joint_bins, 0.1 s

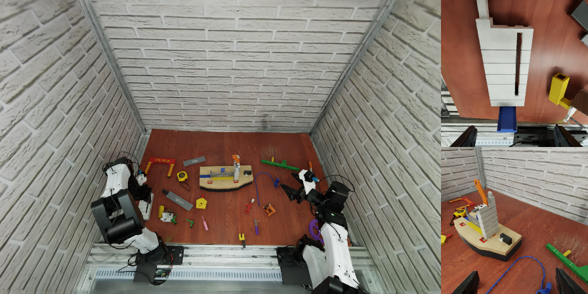R joints -23 43 25 -6 -62 -24, 260 -252 219, 73 65 -20, 67 -74 3, 76. L joints 28 91 67 -75 -2 24, 203 418 100, -18 -5 -98, 8 -100 4, 76. Camera -107 56 915, 62 -1 -79, 1 -100 2

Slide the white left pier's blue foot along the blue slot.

128 127 127 128 129 128 208 128 134 126 131 127 129 210
